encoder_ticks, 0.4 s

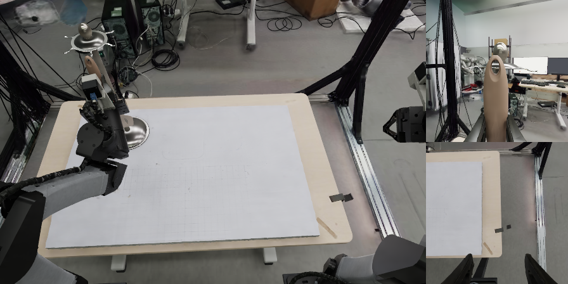R joints -34 82 109 -90 -17 -29, 261 -426 351, 53 0 -85, -2 -100 -1, 59. L joints -21 95 46 73 -36 14, 446 241 339, 90 27 33, 29 -96 1, 22. Camera -63 -16 810, 56 -3 -83, -5 -100 0
1665,2980,3292,1024,1855,1723,59,1805,3124,2572,2879,1641,2212,22

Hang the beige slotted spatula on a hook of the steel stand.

1665,2988,3295,1015,1876,1725,60,1804,3124,2574,2857,1647,2213,0
